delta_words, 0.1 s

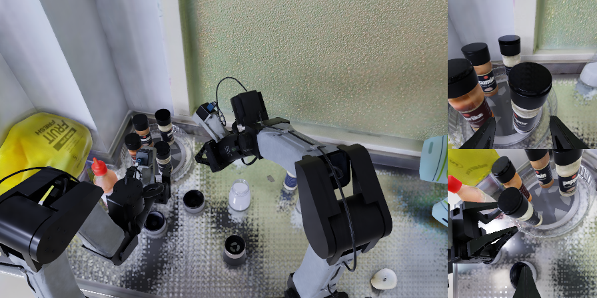R -58 678 479, -75 64 18, 54 42 73, 0. L -167 721 483, 18 24 95, 98 2 -19, 59. Camera 805, 0 80 60, 100 0 0

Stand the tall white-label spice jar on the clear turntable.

R right 38 up 32 away 1 tipaway 6 cw 8 tipleft 1 open 40 L right 2 up 44 near 28 tipright 1 open 1
